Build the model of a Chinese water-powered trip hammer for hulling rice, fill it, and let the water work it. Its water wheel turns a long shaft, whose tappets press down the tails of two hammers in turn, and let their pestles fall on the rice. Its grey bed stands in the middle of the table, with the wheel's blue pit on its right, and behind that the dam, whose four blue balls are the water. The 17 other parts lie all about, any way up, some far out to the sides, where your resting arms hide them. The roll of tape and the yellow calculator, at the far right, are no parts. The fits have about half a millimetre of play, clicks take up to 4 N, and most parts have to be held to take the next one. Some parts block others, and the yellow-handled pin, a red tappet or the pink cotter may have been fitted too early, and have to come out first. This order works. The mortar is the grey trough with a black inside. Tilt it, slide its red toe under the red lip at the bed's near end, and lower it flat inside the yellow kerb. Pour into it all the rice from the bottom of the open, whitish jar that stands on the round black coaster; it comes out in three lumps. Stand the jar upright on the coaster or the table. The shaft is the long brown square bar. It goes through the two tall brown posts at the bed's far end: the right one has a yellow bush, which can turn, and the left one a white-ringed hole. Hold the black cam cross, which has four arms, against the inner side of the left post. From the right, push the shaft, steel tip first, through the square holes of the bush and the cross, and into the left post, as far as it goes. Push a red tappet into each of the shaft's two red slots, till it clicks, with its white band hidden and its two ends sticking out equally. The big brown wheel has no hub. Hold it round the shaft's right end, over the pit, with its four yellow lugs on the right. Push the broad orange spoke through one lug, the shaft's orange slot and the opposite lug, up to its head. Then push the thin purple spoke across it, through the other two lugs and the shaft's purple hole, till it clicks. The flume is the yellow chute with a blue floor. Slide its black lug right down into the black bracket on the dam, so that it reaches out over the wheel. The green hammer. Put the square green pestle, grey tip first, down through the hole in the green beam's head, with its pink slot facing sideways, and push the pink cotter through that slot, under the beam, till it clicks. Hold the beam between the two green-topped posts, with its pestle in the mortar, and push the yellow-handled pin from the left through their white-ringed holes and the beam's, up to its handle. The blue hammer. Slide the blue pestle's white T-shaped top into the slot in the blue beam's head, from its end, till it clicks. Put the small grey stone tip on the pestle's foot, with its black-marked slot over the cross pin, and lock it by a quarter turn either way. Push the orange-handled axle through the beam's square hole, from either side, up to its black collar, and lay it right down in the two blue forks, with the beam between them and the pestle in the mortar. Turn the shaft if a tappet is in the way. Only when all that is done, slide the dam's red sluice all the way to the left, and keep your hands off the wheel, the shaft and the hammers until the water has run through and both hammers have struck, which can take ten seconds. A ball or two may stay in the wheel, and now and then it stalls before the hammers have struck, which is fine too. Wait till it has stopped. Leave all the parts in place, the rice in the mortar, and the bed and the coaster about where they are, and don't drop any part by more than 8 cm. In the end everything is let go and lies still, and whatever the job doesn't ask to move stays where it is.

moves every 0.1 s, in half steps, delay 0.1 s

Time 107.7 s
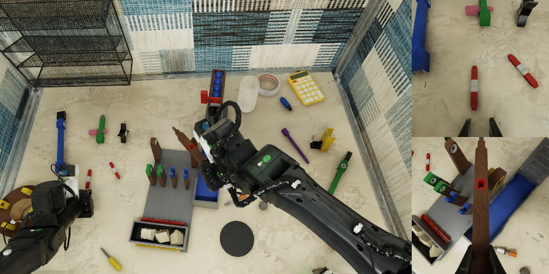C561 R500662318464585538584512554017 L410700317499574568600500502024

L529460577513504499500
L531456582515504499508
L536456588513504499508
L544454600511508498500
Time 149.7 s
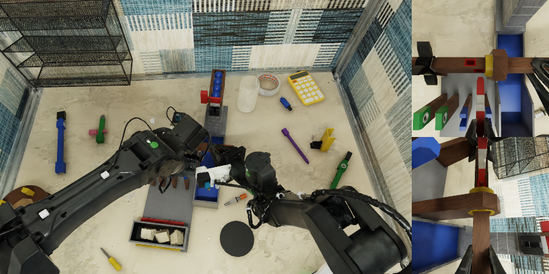C561 R503679341437526574506407537017 L482672326505592540599499488009

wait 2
L499502502
L498504506
L498504506
L500504504
L502504501
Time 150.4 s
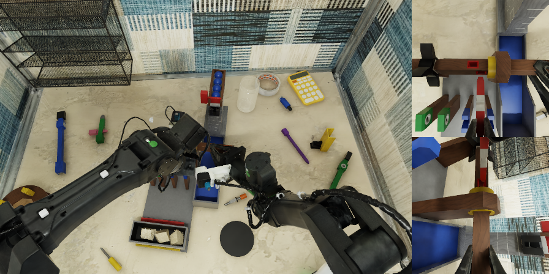C561 R503679341437526574506407537017 L481672327505591540599500489009

L503504499
L503504499
L503504499
L503504499
L503504499
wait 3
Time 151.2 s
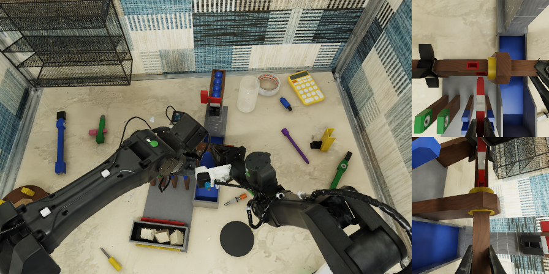C561 R503679341437526574506407537017 L481672327505592540599500488009

hold
L503502503
L505502508498502499492
L507502511
L503502514
L501502513
L501500509
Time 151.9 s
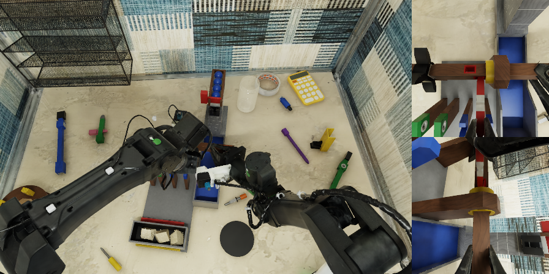C561 R503679341437526573506407537017 L482673329504592540599501487009

L502500507
hold
hold
L503502510
L505506517
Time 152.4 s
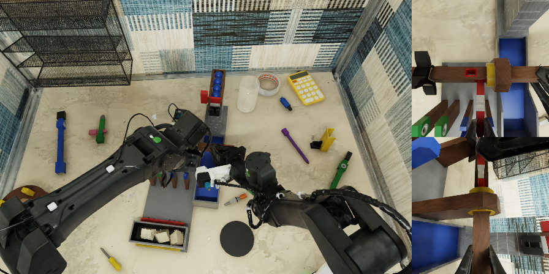C561 R503679341437526573506407537017 L482673330504592540599501487009

L505508521
L506510524
L506512524
L505512525
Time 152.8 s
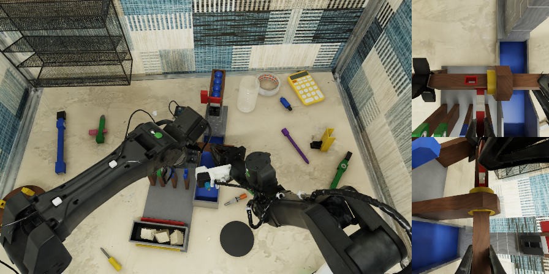C561 R503679341437526573506407537017 L482674333504592539599501488009

L506510519
L505508517
L505508517
L505508517
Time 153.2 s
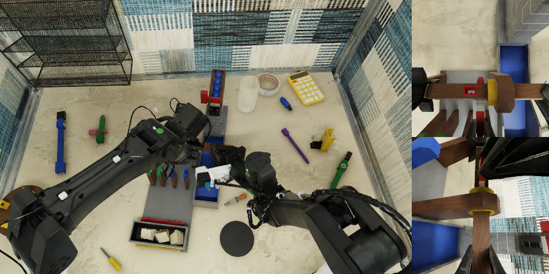C561 R503679341437526573506407537017 L482676336504592539599501488009

L504508518501500498492
L504508518
L505506515
L504506512
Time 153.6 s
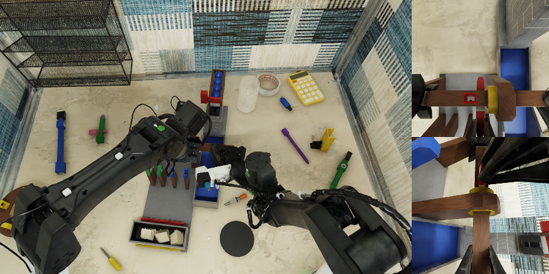C561 R503679341437526573506407537017 L483676338504592539599501488009

L504504508
L502502505
hold
hold
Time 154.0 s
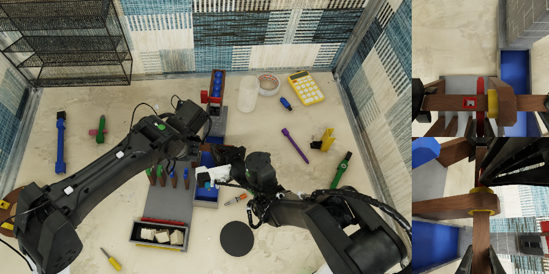C561 R503679341437526573506407537017 L483677339505592539599500488009

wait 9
L502502501503500499514
L502502501503500499508
L502502501503500499506
hold
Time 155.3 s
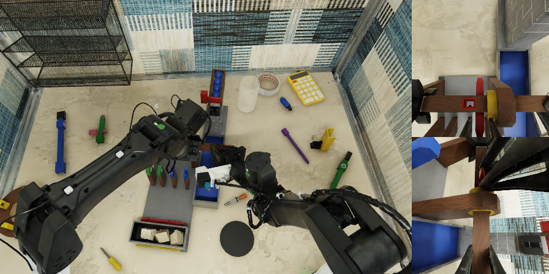C561 R503679341437526573506407537017 L483677339505592539599500487018

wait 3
L497490490499498502500
L495480479499498504500
L484452468503494503500
L475424459508490503500
L445426446516482504507
L422436433522476504507
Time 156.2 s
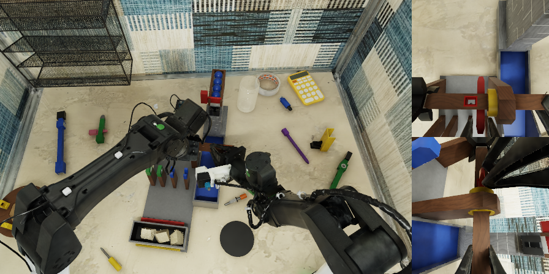C561 R503679341437526573506407537017 L482674338505591541599500489019

L414456434523474506500
L413472447524472505507
L417478454526470505507
L414482451528470506500
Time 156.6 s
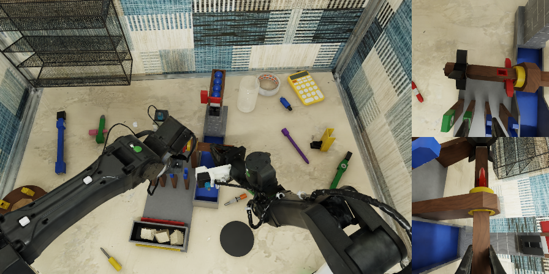C561 R503679341437526573506407537017 L470671329498587549600503499028

L413478453530468505500
L412480457533466504500
L418482463530468505500
L419498476532466505500
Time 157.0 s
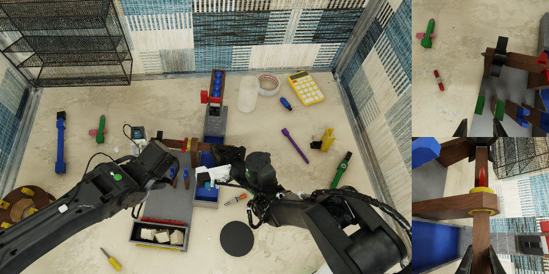C561 R503679341437526573506407537017 L458672321489580558599505513030

L419512489535464504500
L432514494530468505500
L438520507532468505500
L443522522535468502500
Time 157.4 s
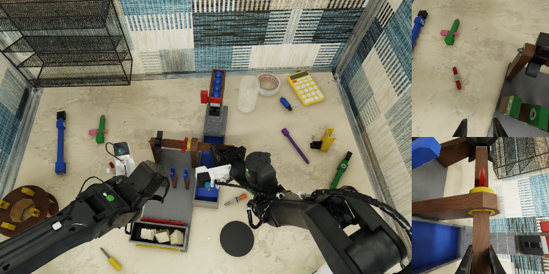C561 R503679341437526573506407537017 L448678319478573565596506526030

L442528523533468504500
L442538523530468505500
L450536524530470505500
L452532521528472506500
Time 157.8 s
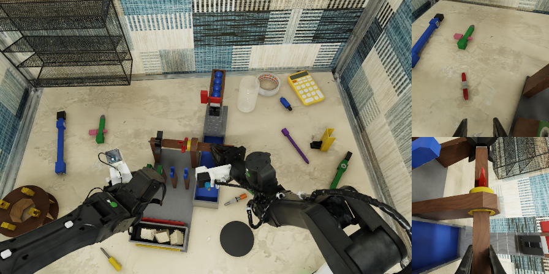C561 R503679341437526573506407537017 L441686322469563571592503539030

L458520516524474505500
L465512513522478504500
L467508507518482504500
L468510501513484505500
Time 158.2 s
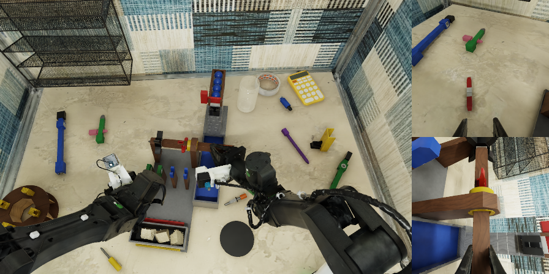C561 R503679341437526573506407537017 L437692326461556573588500547030

L469508497509486505500
L472506496508488507500
L472508494505488508500
L473510492504488508500
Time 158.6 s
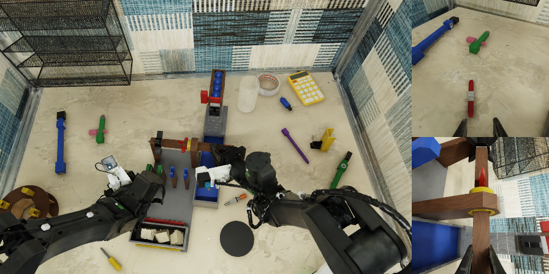C561 R503679341437526573506407537017 L435695327458553574586497551030

L473510492504488508500
L474506490504490508500
L476500489502492507500
L479496488502492507500
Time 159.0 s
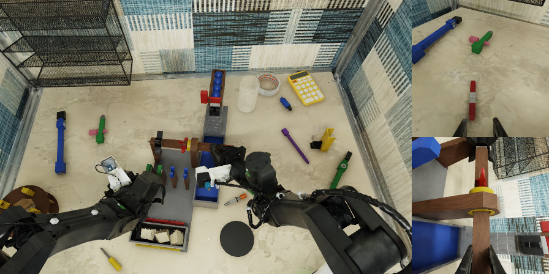C561 R503679341437526573506407537017 L434697328456551574585497553030

L481496489499494508500
L481496487499494508500
L481498487497494508500
L481498487497494508500
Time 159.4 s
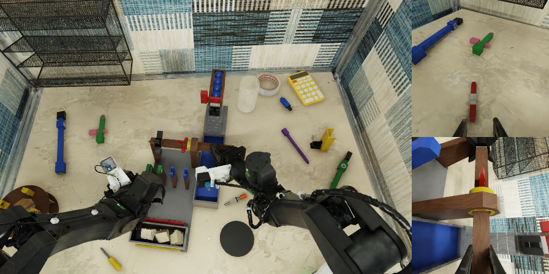C561 R503679341437526573506407537017 L433696328455550574584496554030

L487498489498496506500
L490498492
L495496496
L500496500
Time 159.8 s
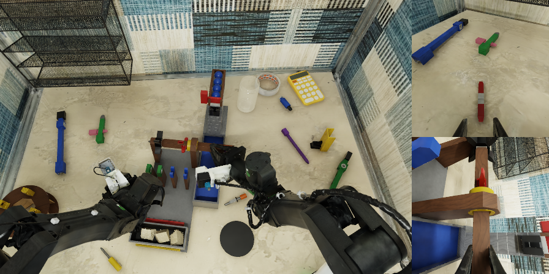C561 R503679341437526573506407537017 L431697326452550572583500555030

L502494501
L503494503
L503494503
L502498501
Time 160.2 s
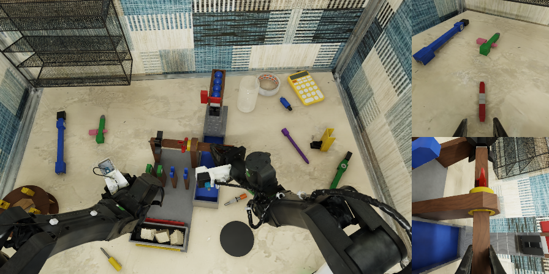C561 R503679341437526573506407537017 L431696326452550572583500556030

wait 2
L500512517501502498500
L498520529503504497500
L499528536504504495500
L503534531500508496500
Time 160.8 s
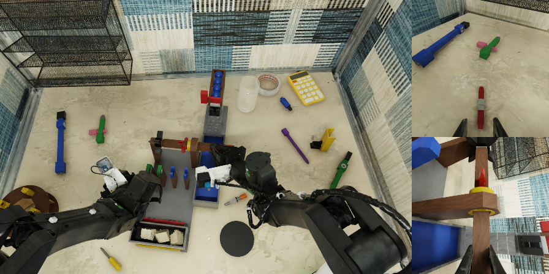C561 R503679341437526573506407537017 L430696328451548573582497557030

L507534522496508499500
L505532515494506500500
L503534510493506502500
L500534506491506501500
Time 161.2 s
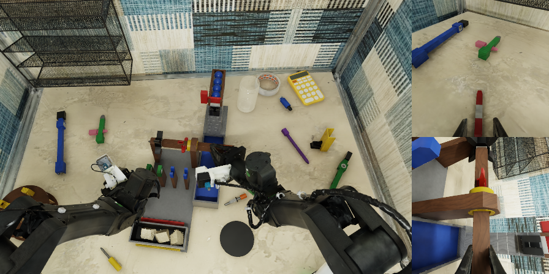C561 R503679341437526573506407537017 L429699331452548573582496557030

L500532506493504502500
L498532506491504501500
L500532504491504501500
L503526503493506502500
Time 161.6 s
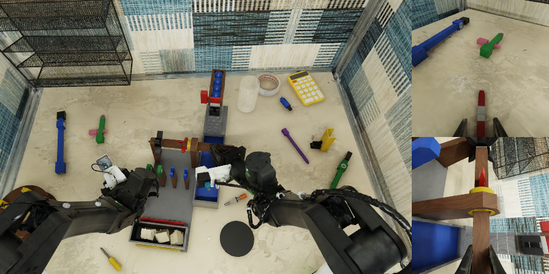C561 R503679341437526573506407537017 L427702332451548572582497558030

L508520503494506500500
L508518503494506500500
L508520501494506500500
L508520501494506500500
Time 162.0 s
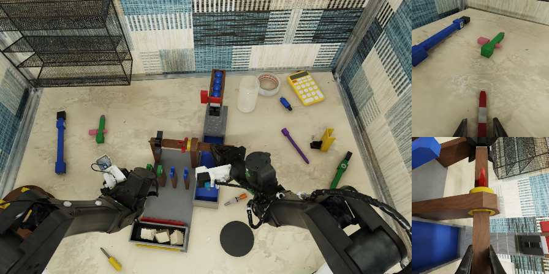C561 R503679341437526573506407537017 L427702332451549572582498558030

L506516500496506500500
L504510501
L502504501
hold
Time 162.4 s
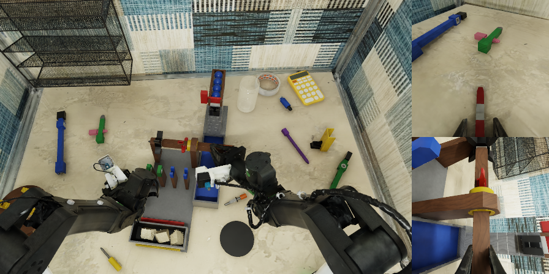C561 R503679341437526573506407537017 L428704332452550572583499556030

hold
L498502499498498499471
L498502499498498499470
L498500499500498500489
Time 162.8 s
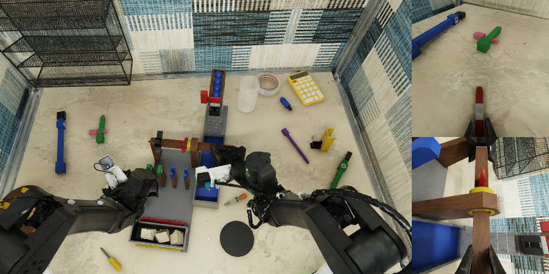C561 R503679341437526573506407537017 L428704332453550572583499555011

L498500499499500502492
L498500499499500502492
L498500499500500500492
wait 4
R500504500487502500490 L496478488492500505492
R501508498472502500490 L493456478486500510492
R501510496459502502490 L504434467482508508492
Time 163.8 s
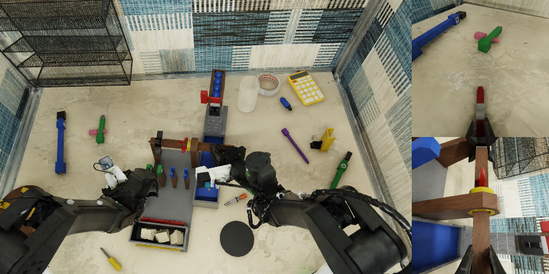C561 R503679341437527573506408539017 L427704331452551571583501555009

R501510496452502502490 L521416465484514503492
R501510496457502501490 L529424468485516499492
R500510496459502502490 L542432460484522498492
R500508496459502502490 L546440451482526498492
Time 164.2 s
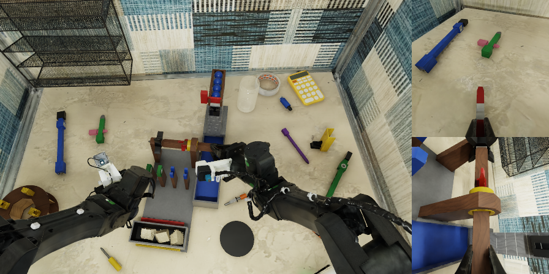C561 R503679341436538567508417555017 L428693327454555570586507551009

R500508494459502502490 L549438448481528495492
R500508494459502502490 L552432451483528494492
R500508494461502503490 L555428454486528493492
R502508494461502501490 L556430452486528493492
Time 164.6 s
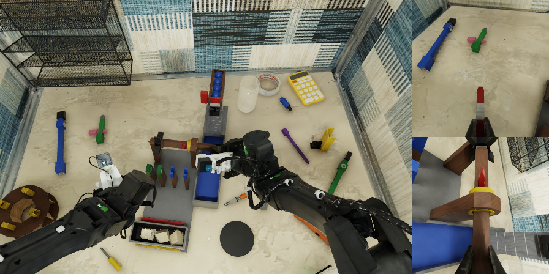C561 R503679341435549559510429570017 L435684320465562570592509538009

R502508494463502501490 L566436465488530491492
R500508494461502503490 L574440478489530490492
R500508494461502503490 L583444488490532488492
R501508492472502500490 L562458493493524491492
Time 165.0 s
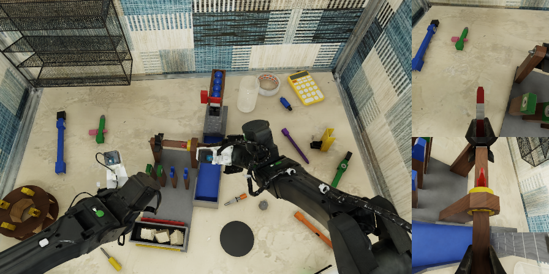C561 R503679341434557549511442581017 L445675316478567570597506524009

R501508492472502500490 L568472502492526493492
R501506492468502501490 L578486509489530496492
R501506492463502501490 L593488515486534497492
R501506492461502501490 L601484520488536493492
